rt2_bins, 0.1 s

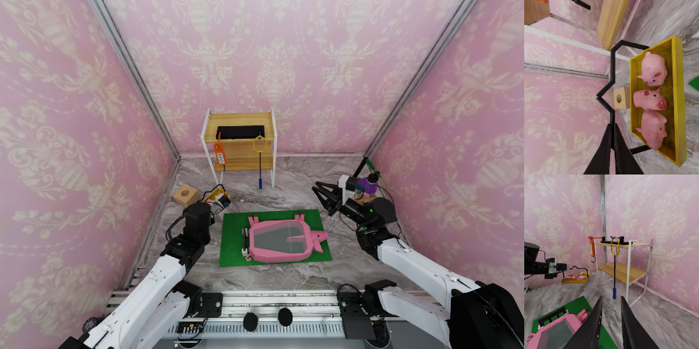R 308 -125 291, 61 78 12, 79 -62 -1, 25. L 300 304 193, 87 31 -39, -26 -38 -89, 6. Camera -51 64 797, 63 0 -77, 0 -100 0

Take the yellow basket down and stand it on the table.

0 128 128 128 128 128 128 187 125 132 124 128 129 140 255
